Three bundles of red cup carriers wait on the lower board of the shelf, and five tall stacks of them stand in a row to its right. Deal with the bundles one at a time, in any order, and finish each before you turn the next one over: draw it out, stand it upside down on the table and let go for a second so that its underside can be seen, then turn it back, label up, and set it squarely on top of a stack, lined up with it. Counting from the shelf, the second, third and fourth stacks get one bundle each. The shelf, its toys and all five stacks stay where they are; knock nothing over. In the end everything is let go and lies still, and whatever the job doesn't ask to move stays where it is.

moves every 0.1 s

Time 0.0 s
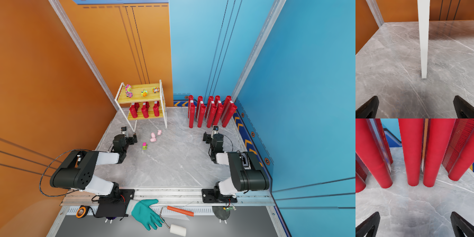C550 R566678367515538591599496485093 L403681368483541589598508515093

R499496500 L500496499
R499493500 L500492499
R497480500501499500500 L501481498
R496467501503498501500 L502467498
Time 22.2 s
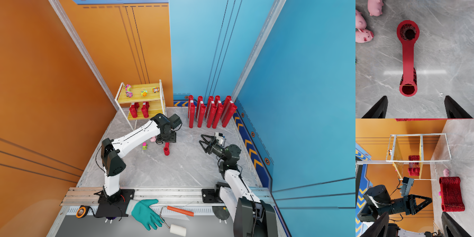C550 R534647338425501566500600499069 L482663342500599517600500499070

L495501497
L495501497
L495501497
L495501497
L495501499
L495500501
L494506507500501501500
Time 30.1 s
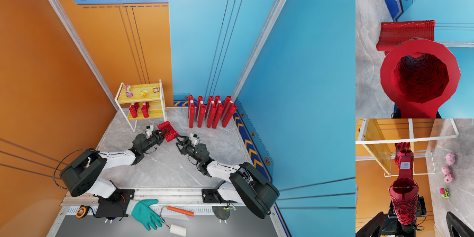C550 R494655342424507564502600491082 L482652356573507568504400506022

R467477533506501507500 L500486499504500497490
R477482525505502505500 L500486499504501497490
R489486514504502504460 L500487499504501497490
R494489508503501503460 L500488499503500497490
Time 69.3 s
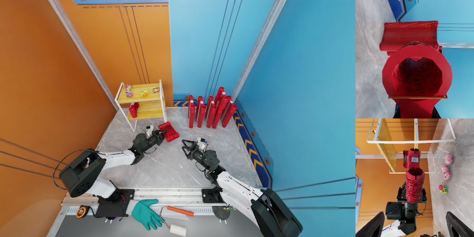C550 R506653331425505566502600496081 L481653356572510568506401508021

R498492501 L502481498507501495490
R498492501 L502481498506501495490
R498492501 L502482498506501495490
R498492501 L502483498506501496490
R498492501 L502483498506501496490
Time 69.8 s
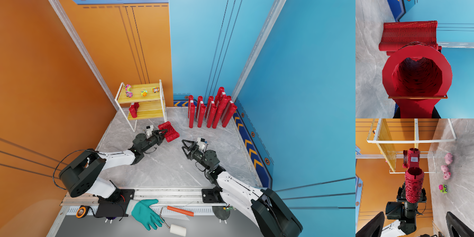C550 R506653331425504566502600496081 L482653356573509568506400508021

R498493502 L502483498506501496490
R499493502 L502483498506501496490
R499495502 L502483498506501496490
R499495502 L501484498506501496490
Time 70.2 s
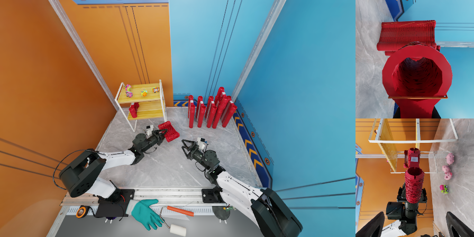C550 R506652331425503566502600497081 L482652356573507568504400506021

R499495502 L500486499505500497490
R499496502 L500490499503500498490
R499496502 L500494499
R499496502 L500494499
R499496502 L499494499
R494496506500501501500 L499494499
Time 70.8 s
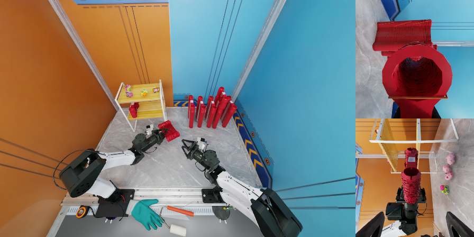C550 R505652332425503566502600497081 L482650356573505568503400504021

R489495511500501502500 L499494500
R476495521499501503500 L499494499
R468493530499501505500 L499494499
R462491536500502506500 L499494500
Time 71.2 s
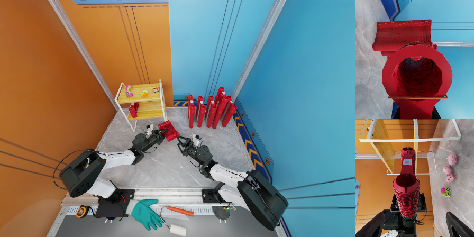C550 R497653339425506566503600494081 L482650356573505568503400504021

R462488538502502506500 L499494500
R472487530503502505500 L499494500
R481489522502502505500 L499494500
R492493511501502503460 L499494500
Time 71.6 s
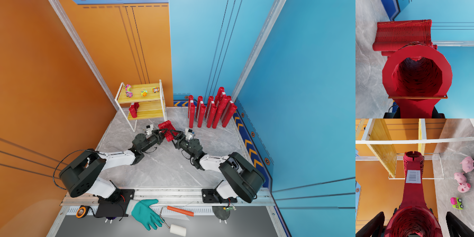C550 R487650348425501567499600497072 L482650356573505568503400504021

R497498505499501502460 L499494500
R500500501499501501460 L499494500
R500501501498500501460 L499495500
R500501500499500501465 L499496500
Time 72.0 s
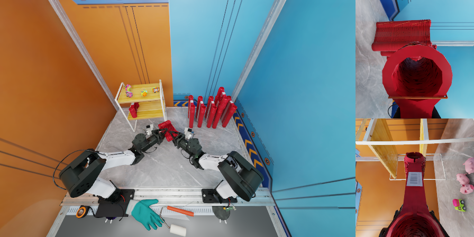C550 R487650349426500567499600498035 L482650356573504568502400504021

R500501500499500501466 L499496500
R500501500499500501466 L499496500
L499496500
L499497500
L499497500
L499497500
L499497500
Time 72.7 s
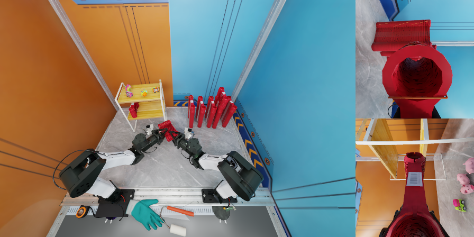C550 R486650349426500567498600498035 L482650356573504568503400504021

L499497500
L499497500501500499538
L499497500501500499538
L499497500501500499530
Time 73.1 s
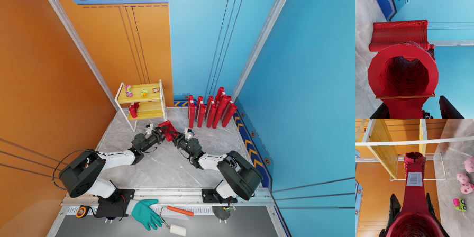C550 R486650349426501567497600496035 L482648356573502568501400501057

L500502500
L500505500
L500507500497500501500
L500507500497500502500
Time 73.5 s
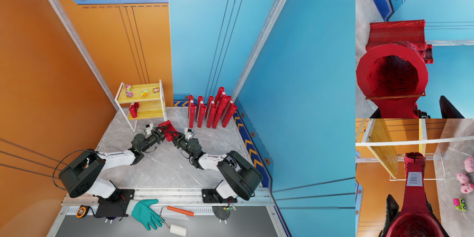C550 R486650349426501567497600496035 L482647356573500568500400500058

L498508499497500502500
L497508498497500502500
L489509490497500502500
L481511482496500502500
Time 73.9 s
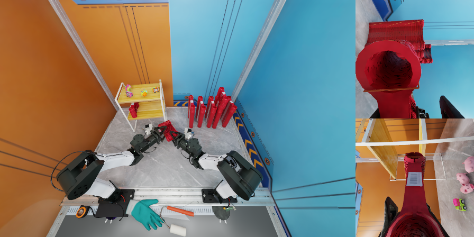C550 R486650349426501567497600496035 L480646354573500568500400500058

R503497500 L472511474497500503500
R506494500 L468509473498500503500
R515485500501501497490 L471511481500498506500
R522478500501502494490 L476513490502496509500
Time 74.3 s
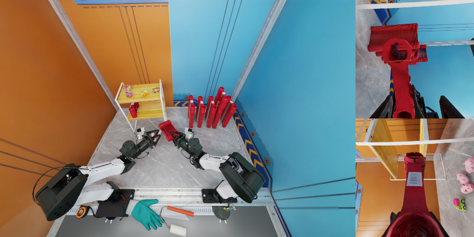C550 R488648349426501567498600497035 L470643347571495571498400495058

R534468501504504485490 L480518505506492515500
R540465502505505477490 L480522517509488520500
R544462503507508464490 L474521527514481527500
R548463503508510454490 L468518534518476532500
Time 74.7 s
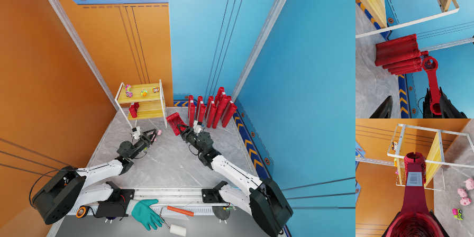C550 R501629350433504574517598509035 L464644350563495578515403482058

R551471502507513444490 L461515537521472538500
R557480502506516438490 L455511539523469541500
R560487502505519435490 L452507538522467545500
R563487501505520434490 L450504536520465546500
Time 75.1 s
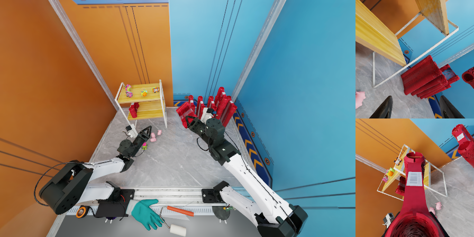C550 R515612351454522586565574516035 L450646360539494592555421472058

R561486501507520436490 L448501532517465548500
R558483503508520438490 L445502529514464549500
R549489513507518446490 L445505525509465548500
R541493522505515453490 L447507521505466547500
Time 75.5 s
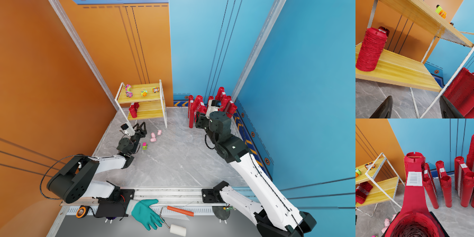C550 R530605353485529594596527507035 L434645368509489599589457487058

R531498537503511465490 L454507515501469541500
R526498549503509475490 L460507512498473536500
R522496560503506486490 L469508509496478529500
R516492564505503494490 L475510508495482523500
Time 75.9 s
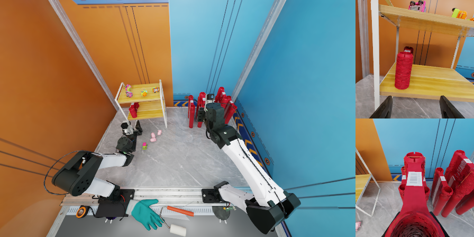C550 R538609368502534594600499498035 L423643370488484598599487510058

R512487566506500499490 L484513507494488517500
R508485565507497502490 L490514507494492512500
R505484559507496503490 L494513506494496507500
R504485552506496504490 L497514507494497505500
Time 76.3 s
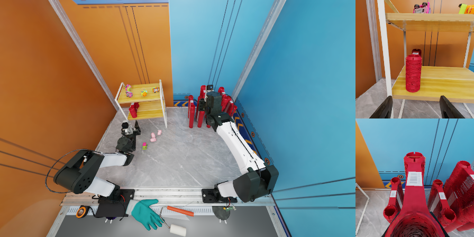C550 R543611389504533594600496497035 L420643370482483597598496517058

R501484537506497504490 L498514507494498504500
R500484526505497504490 L499514507494499503500
R500485514505498503490 L500515507494499503500
R501485508505499503490 L500515507494499503500
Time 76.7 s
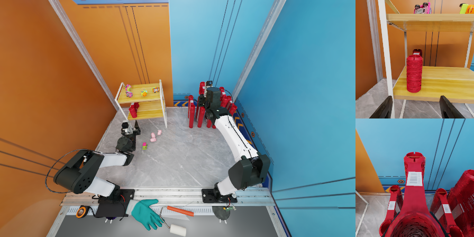C550 R543610396502532595600497499035 L420643370482483597598497518058

R501488505504499503490 L500515507494499503500
R502489505503499503490 L500515507494499503500
R502489505503499503490 L500515507494500503500
R502489505503500503490 L500515507494500502500
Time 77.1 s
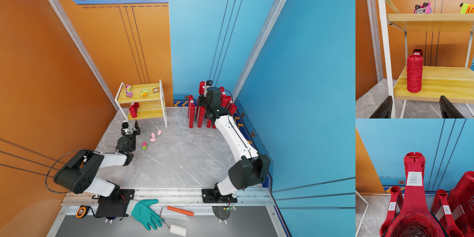C550 R542609396501531595600497500035 L420643370481483597598497518058

R502490504503500503490 L500515507494500502500
R502491504503500503490 L501515507494500502500
R502492504503500503490 L501515507494500502500
R502492504503500503490 L501515507494500502500
R502492504503500503490 L501515507494500502500
R502492504503500503490 L501515507494500502500
